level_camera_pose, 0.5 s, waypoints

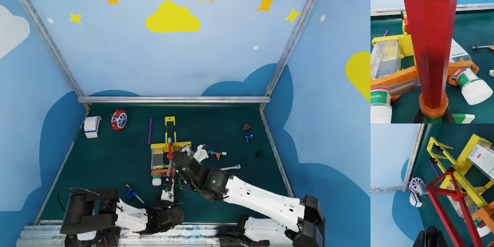R -29 635 345, -39 50 77, 38 85 -36, 12. L -57 807 293, 17 25 95, 98 1 -18, 17. Camera 871, 0 78 63, 100 0 0
R493659336461550577538585464012 L486702323517525595598501482017

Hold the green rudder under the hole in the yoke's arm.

R493659336462550578538585464000 L486700323517525595599500483002
